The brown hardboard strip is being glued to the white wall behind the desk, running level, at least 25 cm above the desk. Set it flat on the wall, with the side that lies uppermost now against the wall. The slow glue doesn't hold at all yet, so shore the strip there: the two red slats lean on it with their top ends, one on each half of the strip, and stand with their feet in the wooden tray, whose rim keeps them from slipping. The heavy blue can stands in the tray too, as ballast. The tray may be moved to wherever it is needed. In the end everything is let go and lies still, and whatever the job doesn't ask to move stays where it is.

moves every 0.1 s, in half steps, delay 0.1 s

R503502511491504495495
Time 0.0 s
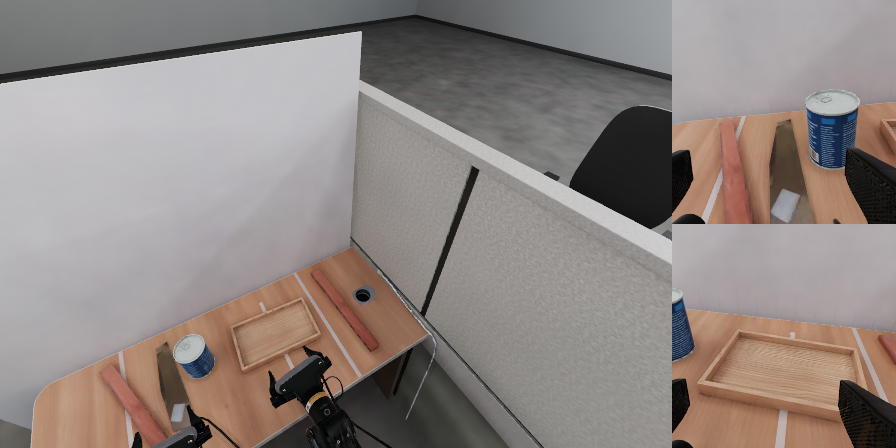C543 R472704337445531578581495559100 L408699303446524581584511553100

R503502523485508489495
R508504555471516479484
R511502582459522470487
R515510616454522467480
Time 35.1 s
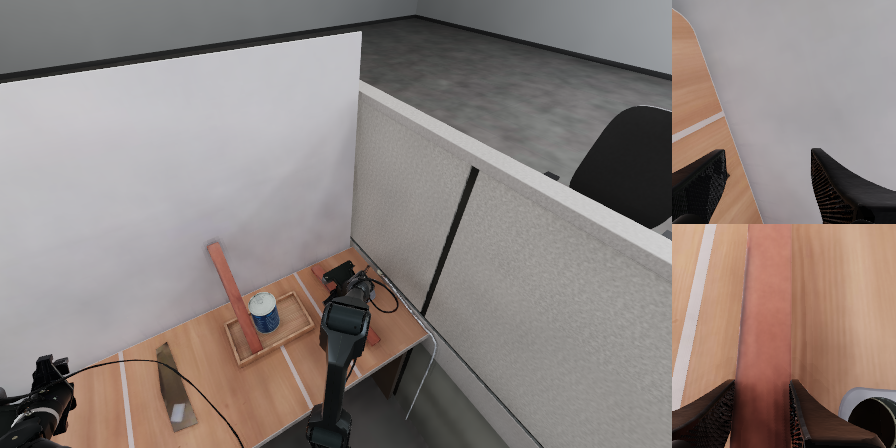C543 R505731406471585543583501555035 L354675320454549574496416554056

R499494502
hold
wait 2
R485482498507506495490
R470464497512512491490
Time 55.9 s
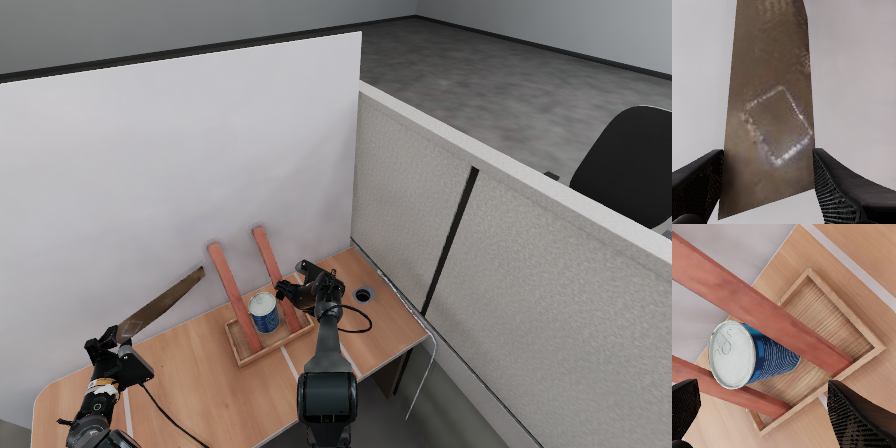C543 R472695377452580537581556484085 L365690350473515595516598489057

L504490509506508501490
L505490507506506501490
L506488506506506501490
L506488506507504499490
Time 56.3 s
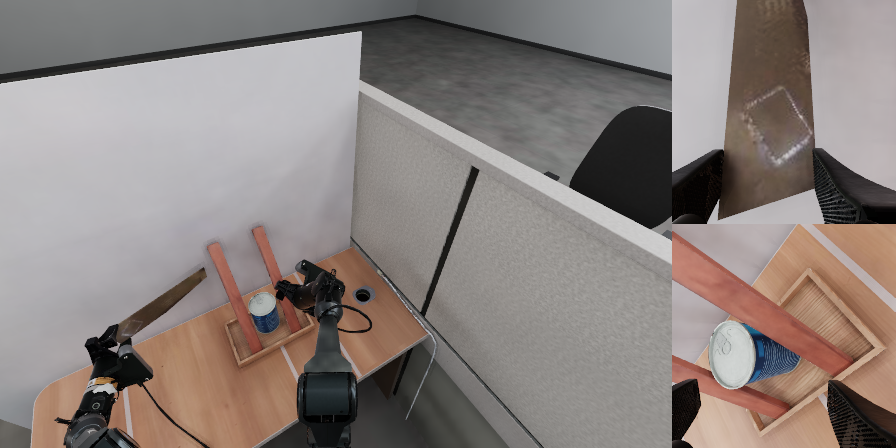C543 R472695377452580537581556484085 L364690351475515596514598488057

L504488505505504498490
L504490505505504498490
L503494504
hold
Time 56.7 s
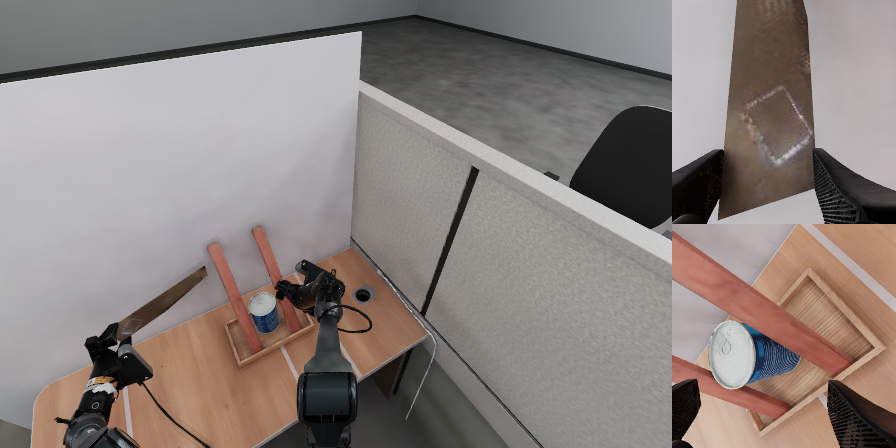C543 R472695377452580537581556484085 L365688352476513596513599490057

hold
hold
hold
L514500519502504501490
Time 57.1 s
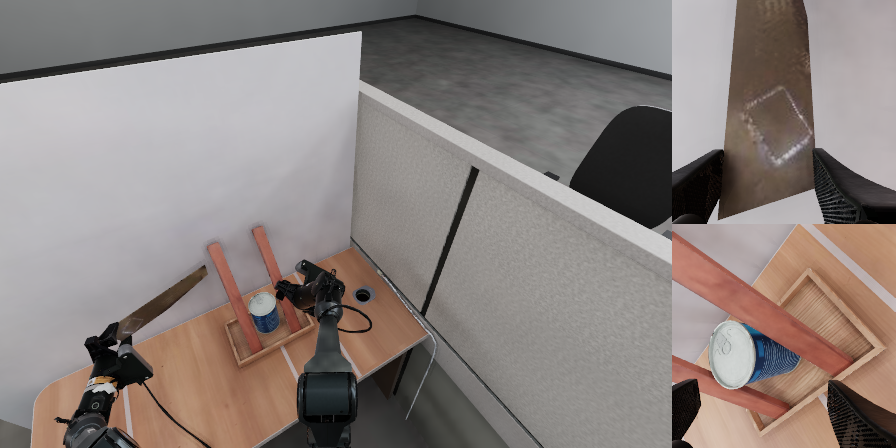C543 R472695377452580537581556484085 L365688352477512597514599491057

L529502542503508504490
L544502561504512505490
L552500571506512506490
L553500573506512506490
L537500553503508506490
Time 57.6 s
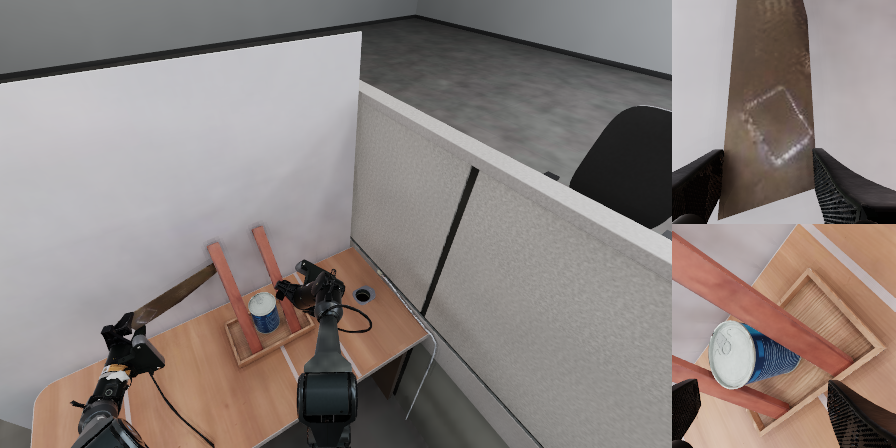C543 R472695377452580537581556484085 L372689361483509598512599493057

L537500553502508505490
L543500558502508505490
L550502570503510506490
L538504551503506504490
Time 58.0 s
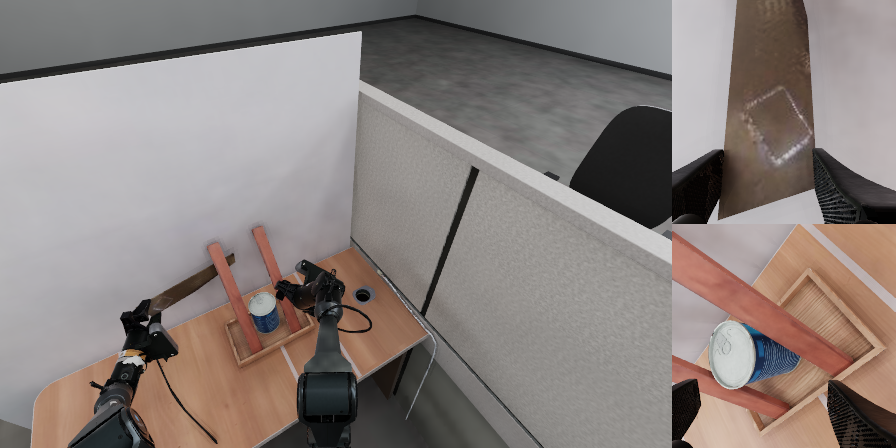C543 R472695377452580537581556484085 L379688371490506599509599495057

L538504551503506504490
L544500557503506504490
L550498562503508506490
L554498563503508506490
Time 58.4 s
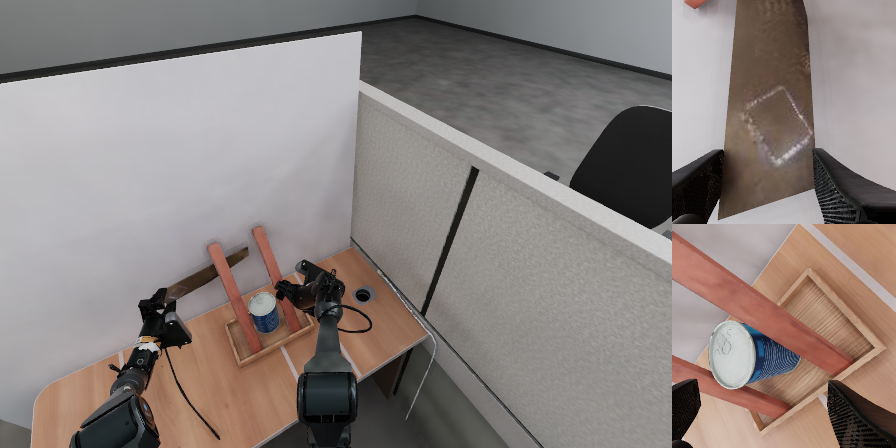C543 R472695377452580537581556484085 L386688380495503600507600497057

L556496564503508506490
L554496560503506504490
L554494563503506504490
L556492564503506504490
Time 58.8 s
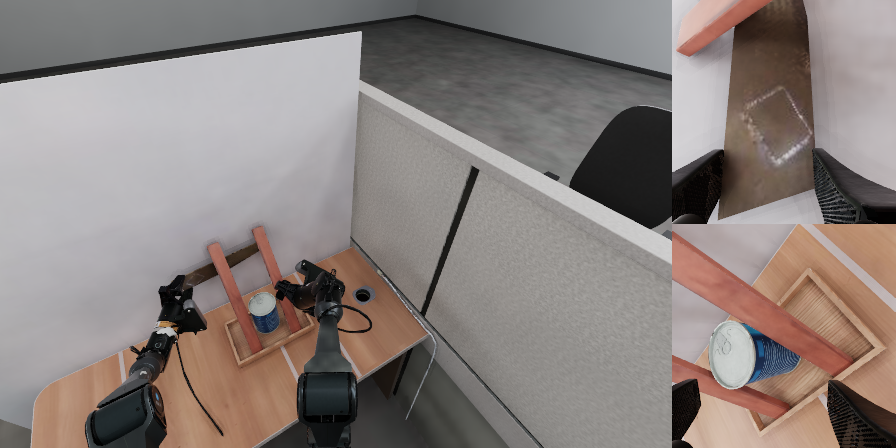C543 R472695377452580537581556484085 L396687390501500600504600500057

L552492559502506505490
L537468541
L521446523
L508436511
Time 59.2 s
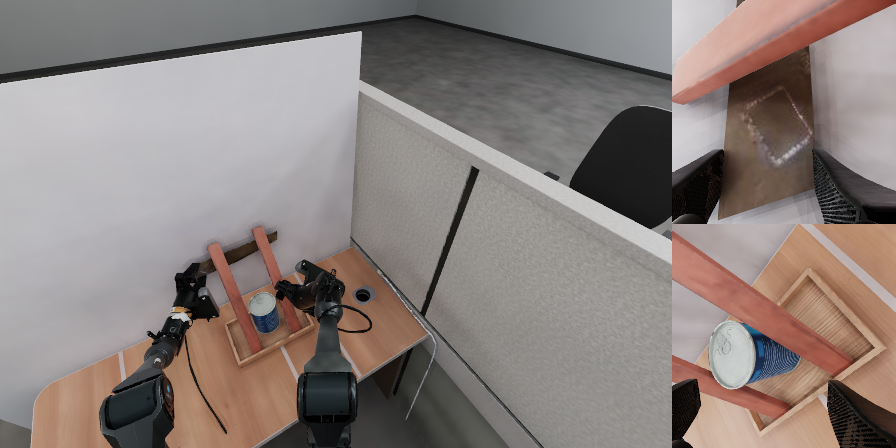C543 R472695377452580537581556484085 L403684399504498600503600502057

L507430504
L509432500
L510438499
L510442499
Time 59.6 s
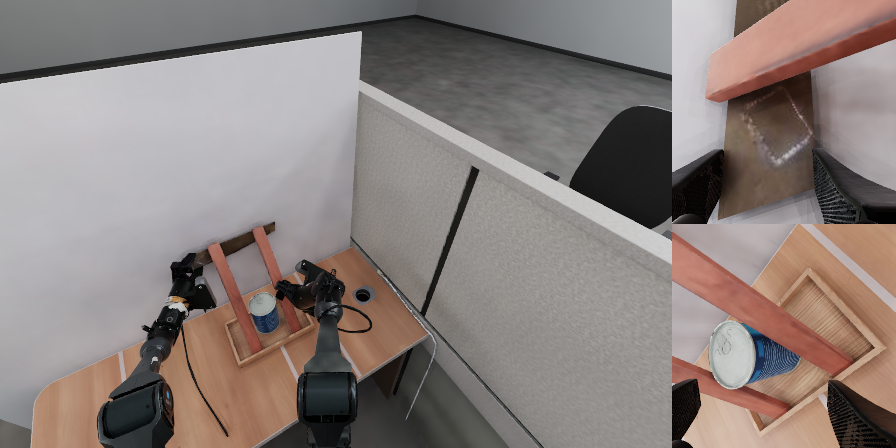C543 R472695377452580537581556484085 L402676401503500600502600500057

L510442499
L510450499
L508460498
L508468498
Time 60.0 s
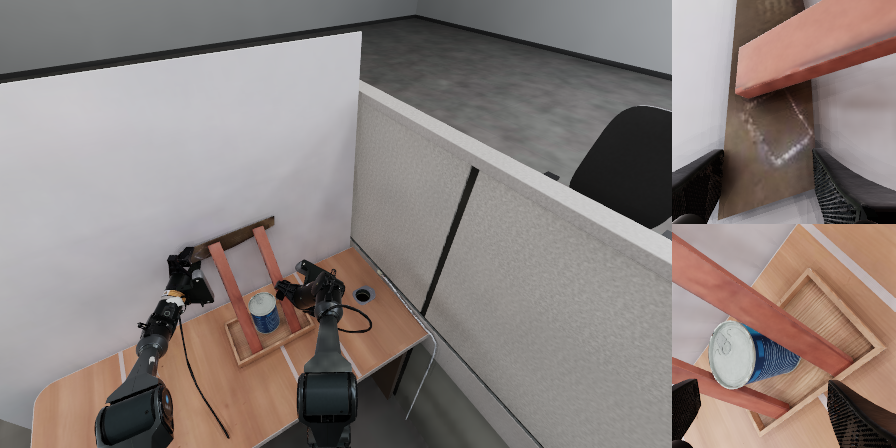C543 R472695377452580537581556484085 L402670401504500600502600500057

L507470499
L504472500
L503474502
L502478505
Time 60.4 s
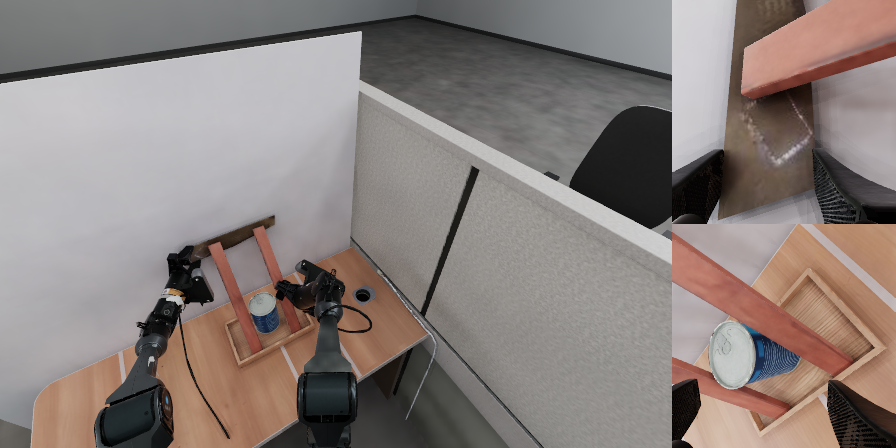C543 R472695377452580537581556484085 L403669401504501600502600499057

L499480506
L499480506
L497482510504498500490
L498482508
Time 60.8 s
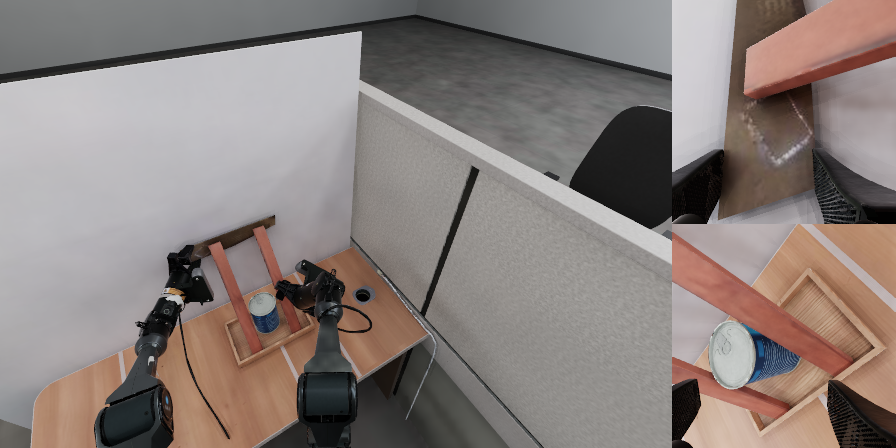C543 R472695377452580537581556484085 L403669401505500600501600500057

L498482508
L498482508
L498482508
L498482508
L498482508
L498482508
L498482508
L497490505503498499490
L498498503500500500490
L498498503500500500508
L500498504
L503498504501500498514
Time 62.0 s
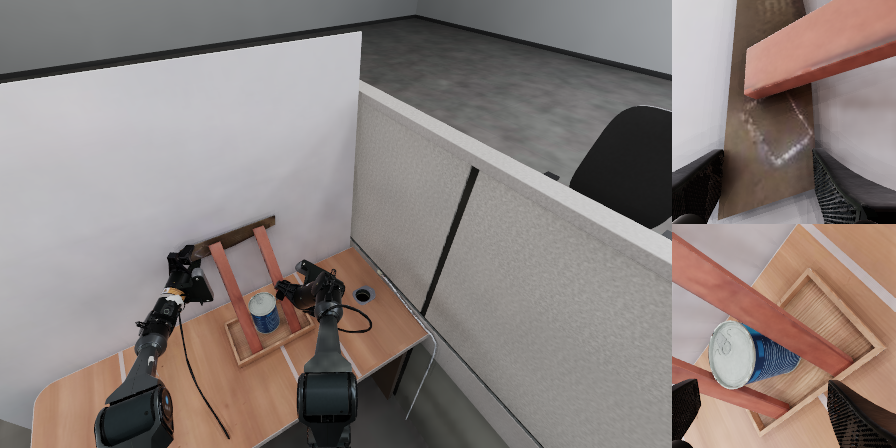C543 R472695377452580537581556484085 L403669401505500600501600500058

L503496504
L501496503500500500496
L499494502501498498492
L499498502500498500504
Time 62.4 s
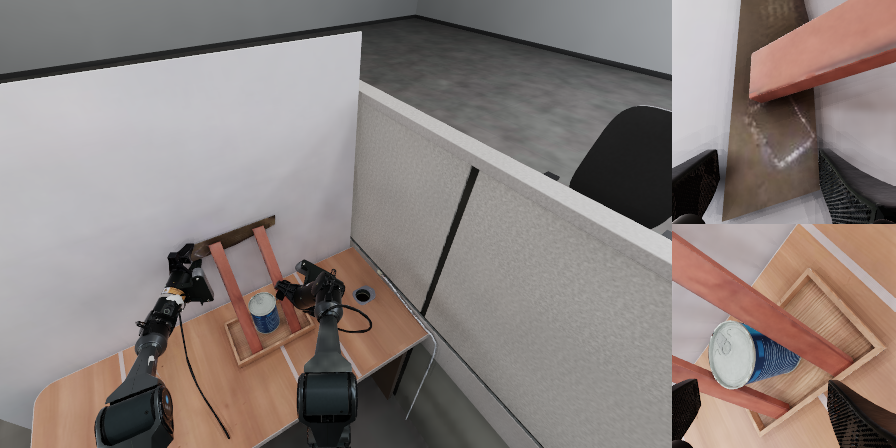C543 R472695377452580537581556484085 L403668401506500600501600500064

L499502502498498499508
L498502483498498499511
L499502465498498499507
L502500439498498499506
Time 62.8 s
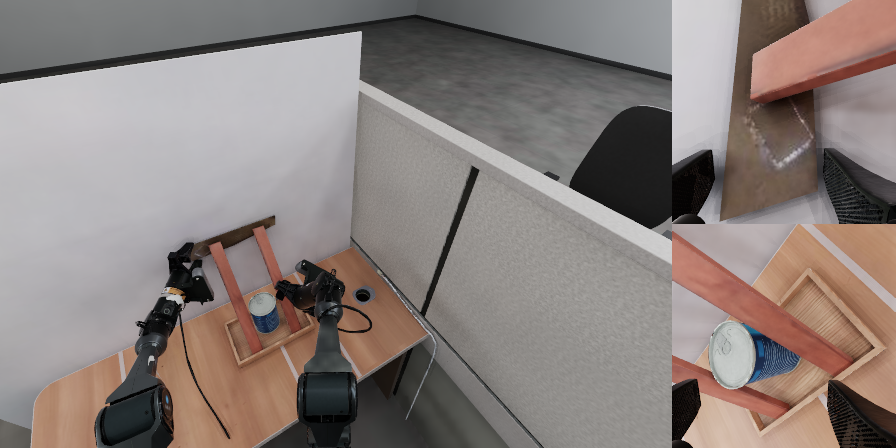C543 R472695377452580537581556484085 L404669401506500600501600500073

L502494419
L502488407
L504486403
L506490421
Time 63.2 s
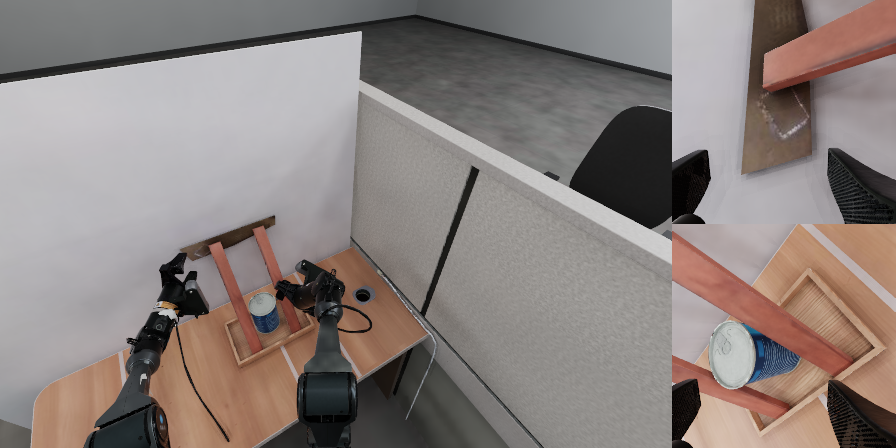C543 R472695377452580537581556484085 L403667389504500600502600500077

L506494437
L507498456
L508500465
L508502477
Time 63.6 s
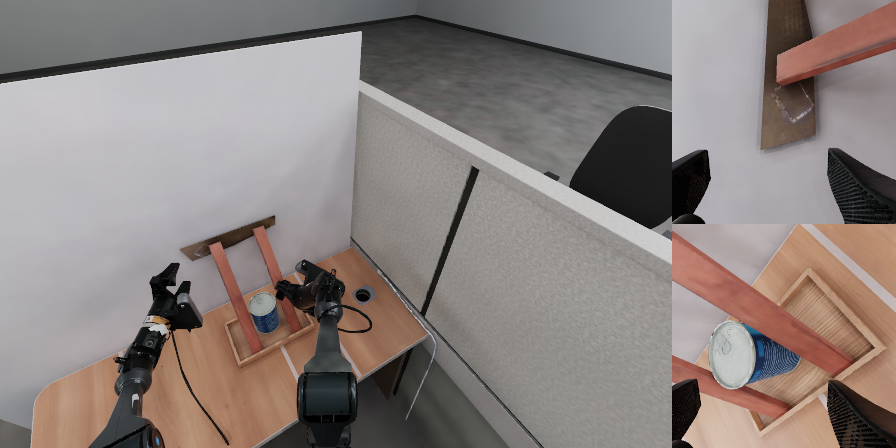C543 R472695377452580537581556484085 L402665380504499600502600501077

L508504486
L508506491
L507506492
L507506492
L507504492
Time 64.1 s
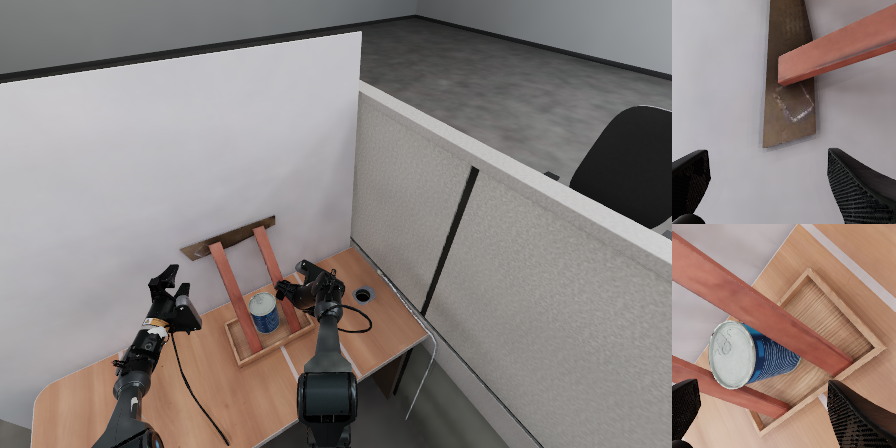C543 R472695377452580537581556484085 L403665378504499600502600500077

L504504493
L503502495
hold
hold
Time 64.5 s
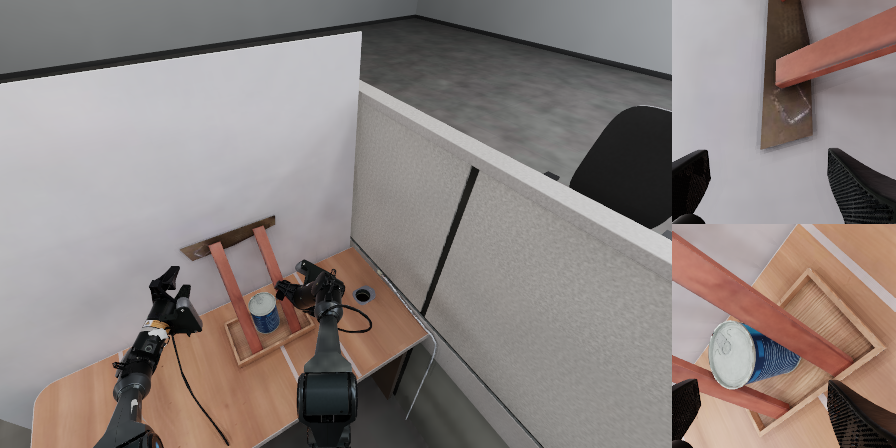C543 R472695377452580537581556484085 L403666377505500600502600500077

hold
hold
hold
hold
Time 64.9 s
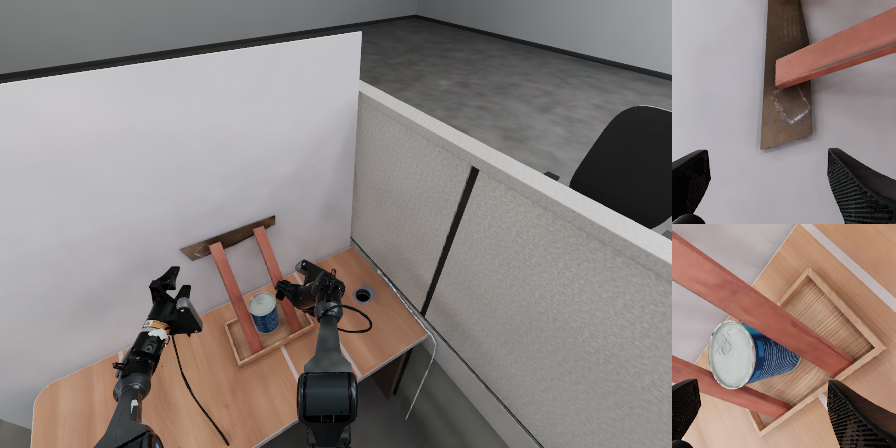C543 R472695377452580537581556484085 L403666377505500600502600500077

hold
hold
hold
hold
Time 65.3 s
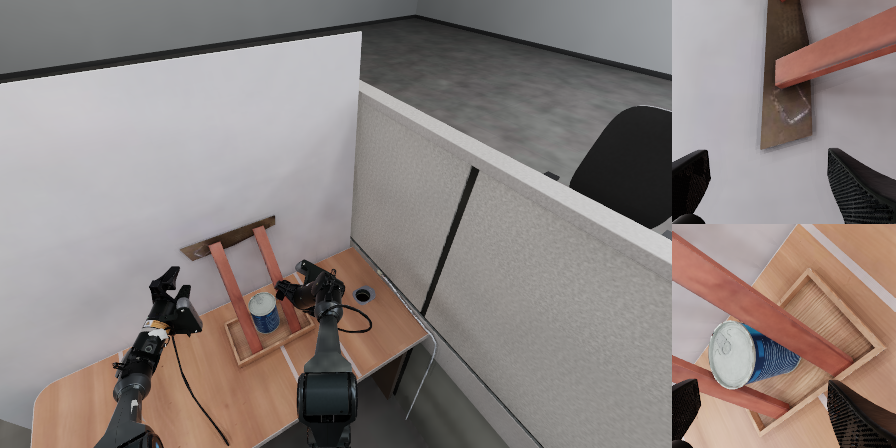C543 R472695377452580537581556484085 L403666377505500600502600500077

hold
hold
hold
hold
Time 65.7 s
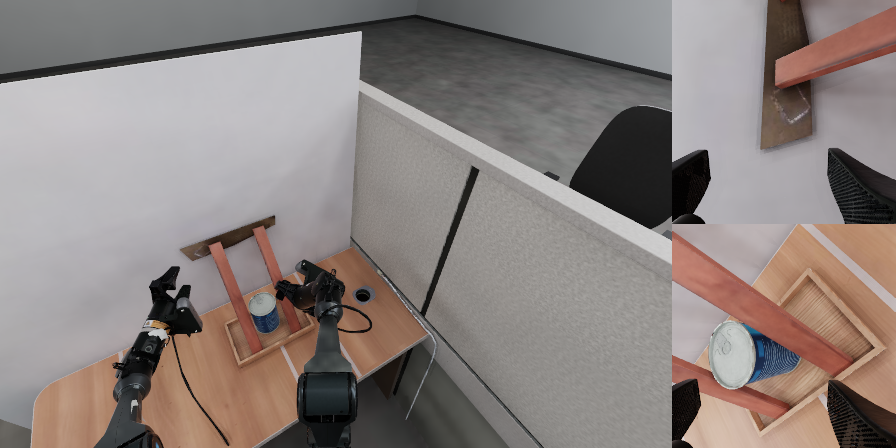C543 R472695377452580537581556484085 L403666377505500600502600500077

done
